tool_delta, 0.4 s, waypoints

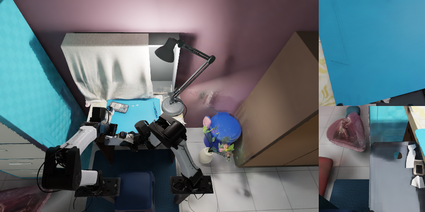R -193 986 389, -88 47 -5, -4 4 100, 1. L -255 917 458, 9 89 45, 98 1 -22, 62. Camera 977, 2 83 55, 100 -2 0

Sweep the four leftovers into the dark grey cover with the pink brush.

R501502499499500499499 L541506510498492501460
